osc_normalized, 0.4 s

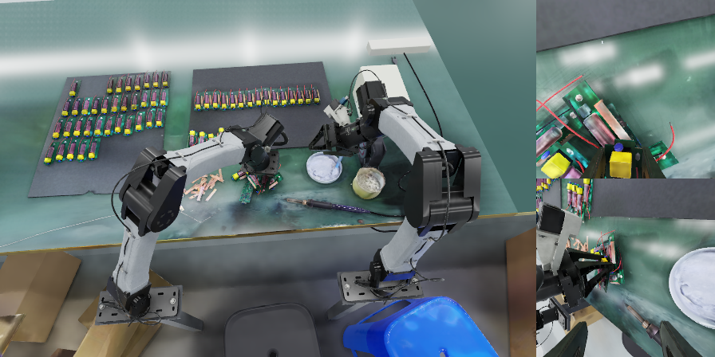R 347 -190 148, 16 67 -73, 14 -75 -65, 61. L 354 -42 48, 25 -23 -94, -23 -96 17, 30. Camera -134 -18 870, 48 -3 -87, -8 -100 -1

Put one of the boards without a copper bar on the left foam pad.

[-0.052, 0.185, -0.048, -0.085, -0.009, 0.022, -0.30, -0.003, 0.064, 0.266, 0.007, 0.011, 0.008, 0.60]
